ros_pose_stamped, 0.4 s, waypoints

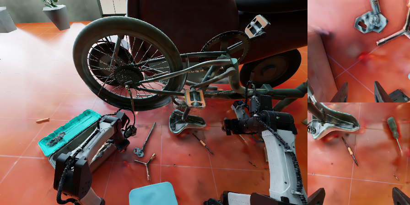R 277 -355 317, 47 0 -88, 2 -100 1, 94. L 287 209 136, -2 -6 -100, -70 -71 6, 37. Camera -79 33 887, 69 -1 -72, -4 -100 -2
right_pose: {position: {x: 0.2771, y: -0.3545, z: 0.3173}, orientation: {x: 0.970, y: 0.009, z: 0.245, w: 0.002}}
right_gripper: {position: 0.0940}
left_pose: {position: {x: 0.2873, y: 0.2095, z: 0.1361}, orientation: {x: 0.925, y: -0.378, z: 0.002, w: 0.031}}
left_gripper: {position: 0.0371}

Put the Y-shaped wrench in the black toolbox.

right_pose: {position: {x: 0.2771, y: -0.3545, z: 0.3175}, orientation: {x: 0.969, y: 0.009, z: 0.245, w: 0.002}}
left_pose: {position: {x: 0.2545, y: 0.0703, z: 0.0568}, orientation: {x: 0.929, y: -0.369, z: -0.005, w: 0.000}}
left_gripper: {position: 0.0338}
